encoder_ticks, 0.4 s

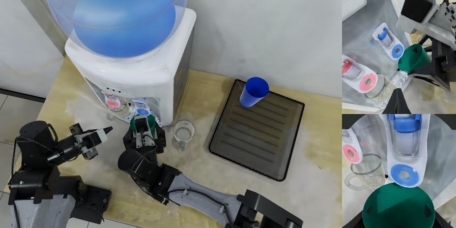R joints 75 115 69 13 46 26, 245 147 114, 84 37 -39, 39 -92 -2, 76. L joints 15 22 23 -35 50 55, 198 235 174, 71 -60 -37, -70 -58 -42, 0. Camera 58 14 806, 34 8 -94, 22 -97 0
2903,3357,2838,2197,2575,2345,76,2216,2296,2305,1653,2618,2669,0

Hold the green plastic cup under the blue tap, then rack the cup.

2878,3369,2822,2327,2564,2254,54,2216,2296,2305,1652,2618,2669,0
